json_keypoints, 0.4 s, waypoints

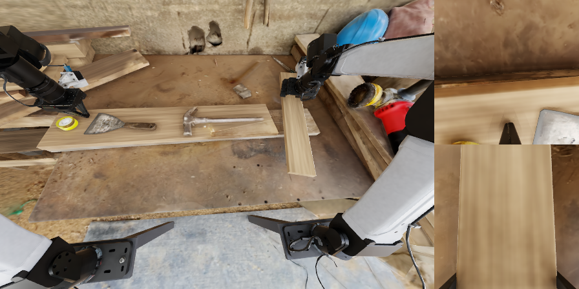R 524 -386 55, 46 -19 -87, -25 -97 8, 80. L 432 424 76, 6 0 -100, -4 -100 0, 0. Camera 103 -7 451, 44 -7 -90, -8 -100 4
{"right": {"points": [468.7, -364.0, 159.1, 535.9, -338.0, 50.9, 511.2, -434.7, 58.7]}, "left": {"points": [424.5, 424.2, 196.1, 431.3, 414.4, 76.2, 432.0, 434.4, 76.3]}}

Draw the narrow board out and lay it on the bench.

{"right": {"points": [359.6, -347.6, 197.0, 425.4, -360.7, 93.2, 390.0, -408.0, 93.5]}, "left": {"points": [425.1, 425.6, 196.5, 423.7, 415.2, 76.5, 424.2, 435.2, 76.4]}}
